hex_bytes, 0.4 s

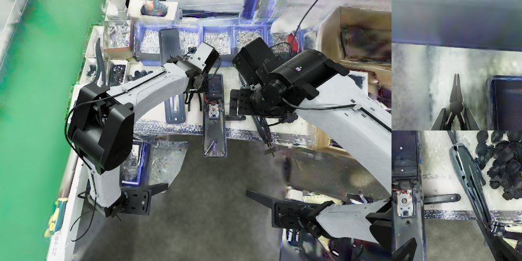R 140 487 185, 2 98 19, 100 -1 -8, 94. L -32 619 336, -1 92 40, 100 1 1, 25. Camera 639, -4 97 24, 100 4 0

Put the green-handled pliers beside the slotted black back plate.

80080080080080080000F7F270745D8017FE802BEC
